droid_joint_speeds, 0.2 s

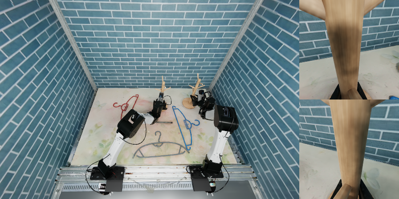R joints -12 125 62 55 -34 -5, 554 -330 118, 92 37 -13, 38 -93 1, 21. L joints -41 137 85 44 -24 -4, 525 -60 117, 95 -28 -13, -28 -96 1, 21. Camera -124 65 892, 63 -2 -77, -2 -100 2

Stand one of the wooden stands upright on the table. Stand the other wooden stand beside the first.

[0.01, -0.02, -0.01, -0.02, 0.04, 0.00, 1.00, 0.00, 0.00, 0.00, 0.00, -0.01, 0.00, 1.00]
